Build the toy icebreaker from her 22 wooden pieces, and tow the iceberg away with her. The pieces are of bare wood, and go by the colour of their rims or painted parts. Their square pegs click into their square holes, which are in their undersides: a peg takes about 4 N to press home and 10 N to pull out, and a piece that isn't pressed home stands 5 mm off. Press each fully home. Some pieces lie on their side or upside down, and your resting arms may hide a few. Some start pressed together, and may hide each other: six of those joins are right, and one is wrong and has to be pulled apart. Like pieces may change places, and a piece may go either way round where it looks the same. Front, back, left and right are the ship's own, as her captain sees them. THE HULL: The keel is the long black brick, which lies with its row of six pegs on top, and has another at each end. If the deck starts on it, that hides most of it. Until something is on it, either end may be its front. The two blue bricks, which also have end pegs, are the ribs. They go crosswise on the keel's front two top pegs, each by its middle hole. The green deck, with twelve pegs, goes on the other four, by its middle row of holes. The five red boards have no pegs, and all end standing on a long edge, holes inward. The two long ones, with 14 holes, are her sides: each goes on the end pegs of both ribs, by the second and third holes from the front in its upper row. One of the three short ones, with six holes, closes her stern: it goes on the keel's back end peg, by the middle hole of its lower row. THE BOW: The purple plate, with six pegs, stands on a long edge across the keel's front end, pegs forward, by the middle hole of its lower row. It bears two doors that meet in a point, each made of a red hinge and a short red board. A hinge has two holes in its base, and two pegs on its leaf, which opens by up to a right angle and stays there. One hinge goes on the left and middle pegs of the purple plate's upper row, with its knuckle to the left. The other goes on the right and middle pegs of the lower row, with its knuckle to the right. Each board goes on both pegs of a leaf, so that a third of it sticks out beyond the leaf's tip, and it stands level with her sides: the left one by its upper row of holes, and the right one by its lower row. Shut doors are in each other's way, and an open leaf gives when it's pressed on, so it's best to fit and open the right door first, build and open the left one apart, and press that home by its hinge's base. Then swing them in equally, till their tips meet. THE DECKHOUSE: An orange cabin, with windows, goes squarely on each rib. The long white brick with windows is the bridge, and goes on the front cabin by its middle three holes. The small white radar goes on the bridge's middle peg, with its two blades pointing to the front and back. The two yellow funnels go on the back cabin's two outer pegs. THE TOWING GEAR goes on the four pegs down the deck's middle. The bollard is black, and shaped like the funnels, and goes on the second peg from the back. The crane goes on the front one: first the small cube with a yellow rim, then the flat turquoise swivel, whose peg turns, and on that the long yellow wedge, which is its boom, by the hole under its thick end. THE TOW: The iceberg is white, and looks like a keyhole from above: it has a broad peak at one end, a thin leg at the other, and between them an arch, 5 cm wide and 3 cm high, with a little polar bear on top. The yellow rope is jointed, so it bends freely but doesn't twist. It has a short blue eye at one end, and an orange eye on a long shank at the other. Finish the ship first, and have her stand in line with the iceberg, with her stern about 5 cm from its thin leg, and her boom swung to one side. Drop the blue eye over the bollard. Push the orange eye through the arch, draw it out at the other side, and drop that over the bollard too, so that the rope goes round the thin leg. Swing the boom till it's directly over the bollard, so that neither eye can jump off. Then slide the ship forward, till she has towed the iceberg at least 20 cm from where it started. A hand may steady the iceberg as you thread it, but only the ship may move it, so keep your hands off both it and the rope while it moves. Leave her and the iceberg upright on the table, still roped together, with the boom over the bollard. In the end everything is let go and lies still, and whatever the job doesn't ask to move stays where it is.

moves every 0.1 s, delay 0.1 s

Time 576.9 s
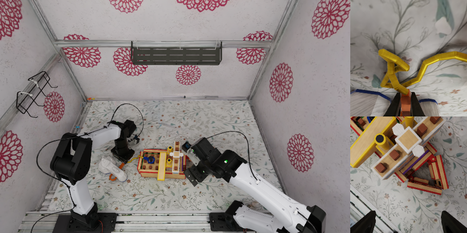C551 R518682326471590532572499569091 L431718351491598484587499451014

L493504490501495500490
L494504493501495500490
L495505494501495500490
L496508494501495500490
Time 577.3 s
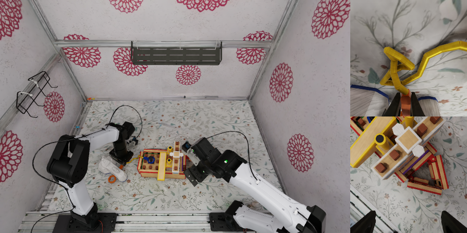C551 R518682326471590532572499569091 L430718348492598484588500453014

L496510492500495500490
L496509493500495499490
L497507496501496499490
L497505497501496499490
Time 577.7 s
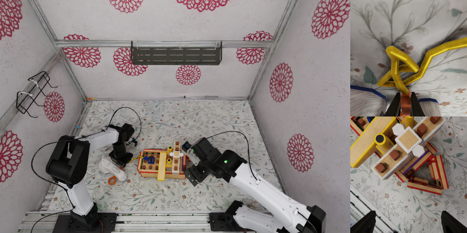C551 R518682326471590532572499569091 L429720347492598484589500455014

L498504498500497499490
L498504498
L498504498
L498504498
